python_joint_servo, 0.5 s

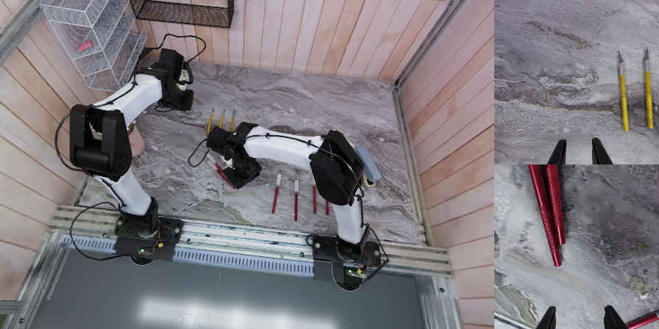R joints 64 117 90 -66 0 22, 164 32 56, -3 -3 -100, 67 -74 0, 34. L joints -7 95 73 -41 -2 -1, 399 266 132, 45 -1 -89, -8 -100 -3, 20. Camera -192 -1 850, 47 3 -88, 11 -99 2
right.servo_j([1.120, 2.040, 1.576, -1.145, -0.009, 0.376])
right.gripper.move(0.034)
left.servo_j([-0.121, 1.661, 1.274, -0.722, -0.040, -0.013])
left.gripper.move(0.020)

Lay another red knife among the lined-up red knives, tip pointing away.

right.servo_j([1.176, 2.083, 1.611, -1.104, 0.001, 0.355])
right.gripper.move(0.035)
left.servo_j([-0.121, 1.650, 1.293, -0.717, -0.010, 0.001])
left.gripper.move(0.021)
